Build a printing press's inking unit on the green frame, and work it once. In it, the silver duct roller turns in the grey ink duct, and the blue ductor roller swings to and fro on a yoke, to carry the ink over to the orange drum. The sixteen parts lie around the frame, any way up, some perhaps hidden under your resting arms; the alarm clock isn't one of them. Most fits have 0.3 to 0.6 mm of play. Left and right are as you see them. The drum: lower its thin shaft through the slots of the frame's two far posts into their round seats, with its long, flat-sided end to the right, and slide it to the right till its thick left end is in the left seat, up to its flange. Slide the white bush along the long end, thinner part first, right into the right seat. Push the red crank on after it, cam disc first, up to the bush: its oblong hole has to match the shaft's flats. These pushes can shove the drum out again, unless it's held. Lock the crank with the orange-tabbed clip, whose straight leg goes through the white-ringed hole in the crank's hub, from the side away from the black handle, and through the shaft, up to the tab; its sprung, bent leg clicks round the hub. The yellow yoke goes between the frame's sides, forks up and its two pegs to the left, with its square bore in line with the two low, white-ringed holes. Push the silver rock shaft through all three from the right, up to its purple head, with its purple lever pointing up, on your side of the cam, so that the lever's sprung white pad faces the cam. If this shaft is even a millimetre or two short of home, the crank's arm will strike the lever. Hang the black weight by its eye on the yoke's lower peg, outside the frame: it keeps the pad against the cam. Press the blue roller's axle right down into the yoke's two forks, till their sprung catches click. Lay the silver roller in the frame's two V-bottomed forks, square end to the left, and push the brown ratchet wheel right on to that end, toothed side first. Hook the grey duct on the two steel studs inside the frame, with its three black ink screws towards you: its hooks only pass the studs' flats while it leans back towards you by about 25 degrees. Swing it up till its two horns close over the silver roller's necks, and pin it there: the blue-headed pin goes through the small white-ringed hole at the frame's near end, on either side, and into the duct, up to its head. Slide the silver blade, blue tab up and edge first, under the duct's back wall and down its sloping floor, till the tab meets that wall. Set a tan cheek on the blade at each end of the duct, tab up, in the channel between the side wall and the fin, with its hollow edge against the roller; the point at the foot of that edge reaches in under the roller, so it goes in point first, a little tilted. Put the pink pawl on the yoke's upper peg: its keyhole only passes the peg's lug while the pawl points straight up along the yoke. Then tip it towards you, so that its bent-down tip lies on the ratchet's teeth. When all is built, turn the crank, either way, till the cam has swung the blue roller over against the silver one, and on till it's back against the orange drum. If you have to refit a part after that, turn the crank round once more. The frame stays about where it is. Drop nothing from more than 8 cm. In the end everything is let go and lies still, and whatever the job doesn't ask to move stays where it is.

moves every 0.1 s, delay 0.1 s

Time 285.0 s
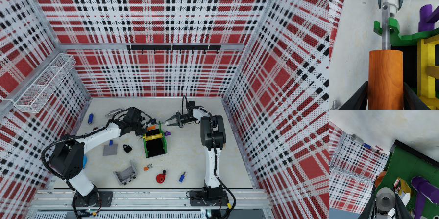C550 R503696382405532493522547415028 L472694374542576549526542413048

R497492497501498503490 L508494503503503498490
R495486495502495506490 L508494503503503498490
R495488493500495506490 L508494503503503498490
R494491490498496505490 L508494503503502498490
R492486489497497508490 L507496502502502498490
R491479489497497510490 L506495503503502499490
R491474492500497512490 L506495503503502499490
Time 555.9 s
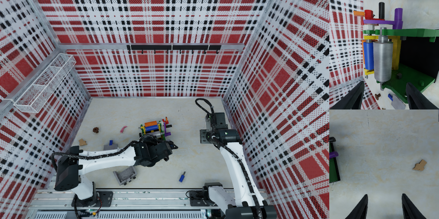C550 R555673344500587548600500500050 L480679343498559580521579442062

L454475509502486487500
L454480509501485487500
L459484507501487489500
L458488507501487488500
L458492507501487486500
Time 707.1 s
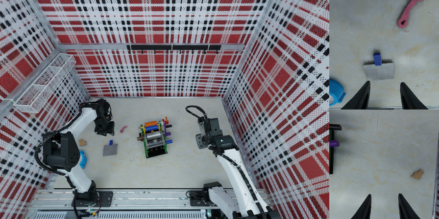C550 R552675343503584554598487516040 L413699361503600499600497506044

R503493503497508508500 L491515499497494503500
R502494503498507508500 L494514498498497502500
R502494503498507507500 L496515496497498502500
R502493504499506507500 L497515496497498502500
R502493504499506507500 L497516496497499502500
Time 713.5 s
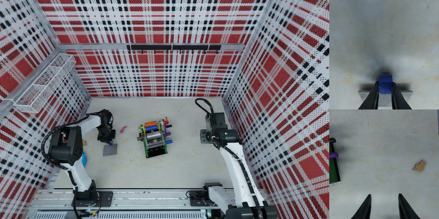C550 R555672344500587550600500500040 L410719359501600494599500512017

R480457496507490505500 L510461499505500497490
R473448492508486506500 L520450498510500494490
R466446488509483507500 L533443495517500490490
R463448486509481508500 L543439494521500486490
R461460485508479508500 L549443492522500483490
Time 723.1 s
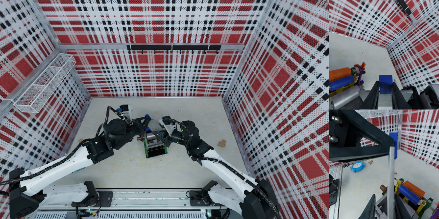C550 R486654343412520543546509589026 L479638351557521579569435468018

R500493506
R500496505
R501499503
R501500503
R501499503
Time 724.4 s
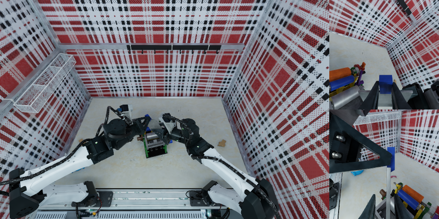C550 R485650344412518544546509588026 L479638351557521579568435468018

R502505501
R501505501
R501505501
R501505501
R502505502
R502505501
R502505501
R501505501
R502505501
R502505501
R502505501
R501505501
R501505501
R501504501
R501503501
R501503501
R501503501
R501503501
R501503501
R501503501
R502505502499502498500
R502506502499502497500
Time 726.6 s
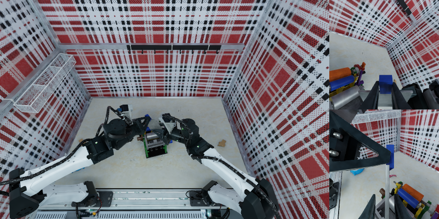C550 R486651344413519545547509588026 L479638351557521579568435468018

R502505502499502498500
R501503501
R500500500
R499498499501499500500
R499498499
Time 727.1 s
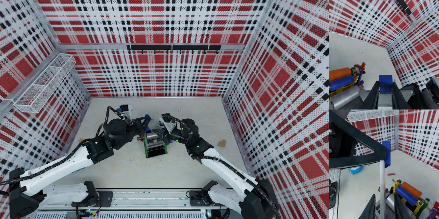C550 R486652345414521546549510587026 L479638351557521579568435468018

R499498499
R499498499
R499498499
hold
R499499499501499500473
R499499499501499500473
R499500499500499500491
hold
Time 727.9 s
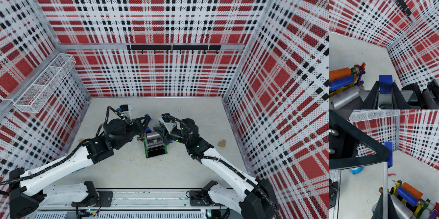C550 R486652345413521545548509587003 L479638351557521579569435468018

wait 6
R500500500500500500523
R500500500500500500523
R500500500500500500517
hold
hold
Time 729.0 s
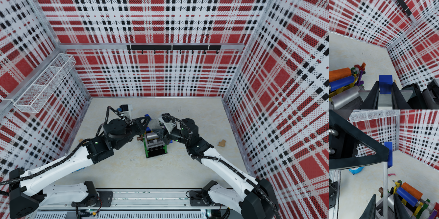C550 R486652345413521545548509587025 L479638351557521580569435468018

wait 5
R507499497
R513497493
R512498492
R514498490
R513502489
R514506490
R511508491
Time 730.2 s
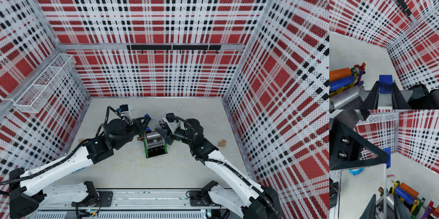C550 R490647343413518547548508587025 L479638351557521580569435468018

R510511491497498498500
R509513492497498498500
R510512491497499498500
R510510491498499499500
R509510491498499499500
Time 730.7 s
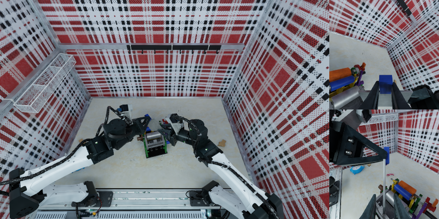C550 R494647341413518546548507587025 L479638351557521580569435468018

R506511493497499499500
R503512495497498498500
R502512496497498498500
R502512497497499498500
R502511497497499499500
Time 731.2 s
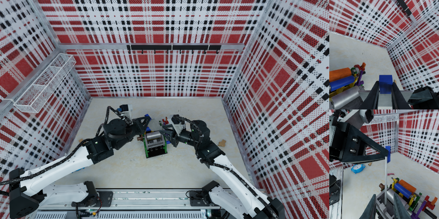C550 R495647340413518546548507588025 L479638351557521580569435468018

R502510497
R502510497
R502510498
R502510498
R502510498
R501510498
R501510497
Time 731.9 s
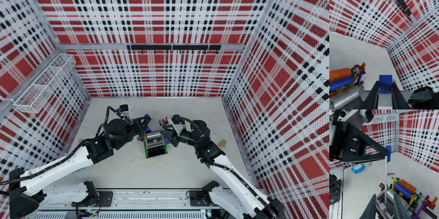C550 R495647340413518545547508588025 L479638351557521580569435468018

R501509498
R501508498
R501508498
R501508498
R501508498
R501508498
R501507498
R501505498
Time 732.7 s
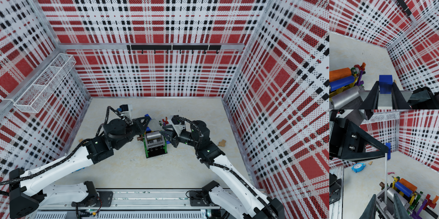C550 R495649340413519545547509588025 L479638351557521580569435468018

R501502498
hold
hold
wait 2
R494503504501502499500
R487504508502503499500
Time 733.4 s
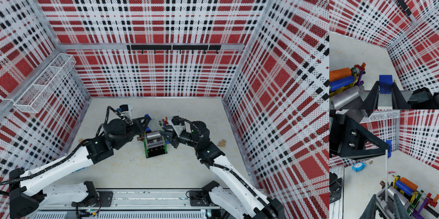C550 R495649339413520545547509588025 L479638351557521580569435468018

R488504510502504499500
R486502512502504499500
R488499513504505500500
R487496512504504500500
R488494512504504501500
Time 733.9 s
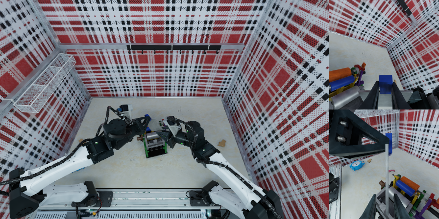C550 R490653341414523546549508587025 L479638351557521580569435468018

R490491511504503502500
R490489510505503502500
R490487509505502503500
R489486509505502503500
R489486509504502503500
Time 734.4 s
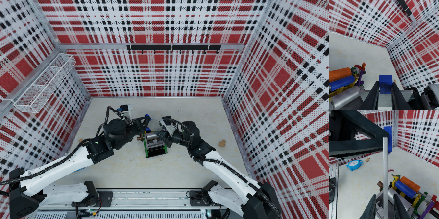C550 R488656343415524547550508586025 L479638351557521580569435468018

R491485508504502503500
R494483506504502503500
R495482505505502503500
R495483505504501503500
R495483504504501503500
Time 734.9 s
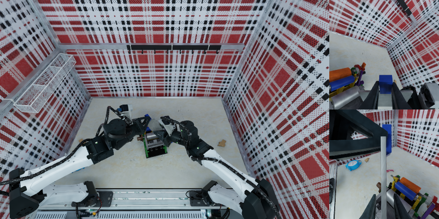C550 R487656344415525547550507586025 L479638351557521580569435468018

R495483504504501503500
R496484504504501503500
R496485504504501503500
R495485504504501503500
R496485504504501503500
R496485504504501503500
R495485504504501503500
R496485504504501503500
R496485504504501503500
R496486504504501503500
R496486504503501503500
R496486504503501503500
R496486504503501503500
R496486504503501503500
R496486504503501503500
R496486504503501503500
R496486504503501503500
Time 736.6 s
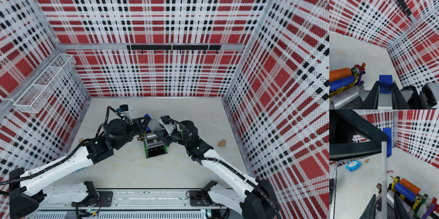C550 R487655345415523548550507586025 L479638351557521580569435468018

R496487504503501502500
R497491503502501502500
R498496502
R499499501500501500474
R499500500500501500474
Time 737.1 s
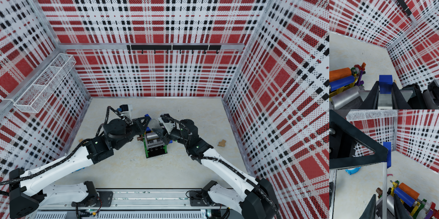C550 R486652345415520549551506586009 L479638351557521580569435468018

R500500500500501500490
R501501502
R501501502
R501501502
R501501502
R501501502
R501501502
R501501502
R501501502
R501501502
R501501502
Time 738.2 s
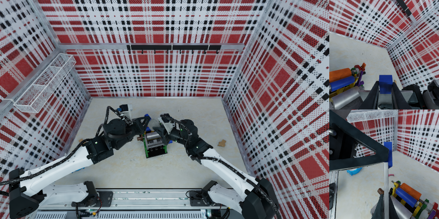C550 R485652345415520548550508586003 L479638351557520580569435468018

R501501502
R502502502
R502501502
R501501502
R501501501
R501501502
R502501502
R501501502
R501501501
R501502501
R501501502
R502501502
R502501501
R502502501
R501501501
R501501501
R502501501
R502501501
R502501501501500499524
R501501501501500499524
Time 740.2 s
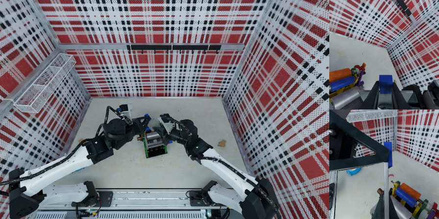C550 R485652345415520549551506586008 L479638351557521580569435468018

R501501500500500500517
R499501497498498501500
R498501496497497502500
R498501494496496502500
R497501494495496503500
